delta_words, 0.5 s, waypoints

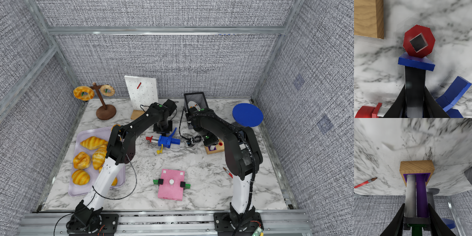R 189 785 485, 49 86 14, -21 -5 98, 41. L -75 861 588, 0 98 18, 100 0 0, 25. Camera 878, 0 78 63, 100 0 0

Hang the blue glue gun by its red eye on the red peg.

R left 5 down 3 away 4 tipnear 2 cw 1 tipright 3 close 41 L right 1 down 2 away 6 tipaway 1 cw 1 close 25
